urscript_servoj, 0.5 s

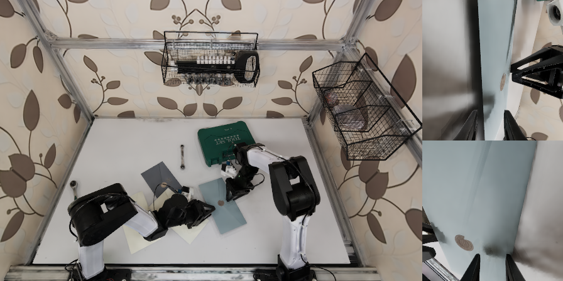R joints 17 116 76 -60 -24 -10, 286 -140 21, -28 35 -89, 37 -82 -44, 27. L joints -53 111 32 48 11 -83, 232 -56 23, 36 -80 -48, 20 -44 88, 28. Camera -124 -58 887, 63 0 -78, 0 -100 0
servoj([0.3051, 2.0209, 1.3303, -1.0529, -0.4243, -0.1765]) # right
rq_move(182) # right
servoj([-0.9311, 1.9362, 0.5601, 0.8440, 0.1909, -1.4461]) # left
rq_move(178) # left

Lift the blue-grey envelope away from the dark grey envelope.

servoj([0.3032, 2.0238, 1.3221, -1.0379, -0.4144, -0.1747]) # right
servoj([-0.9416, 1.9256, 0.6456, 0.7341, 0.1851, -1.4554]) # left
rq_move(215) # left
